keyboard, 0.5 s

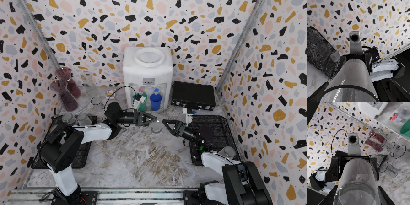R 82 627 410, -89 -11 45, 12 88 45, 59. L 28 617 417, 99 -10 -6, -11 -87 -48, 97. Camera 872, 3 76 65, 100 -4 0

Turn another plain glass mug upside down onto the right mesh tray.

R> d66 f9 w4 k3 e9 l6 x15 L> a81 f34 w15 i6 q13 j10
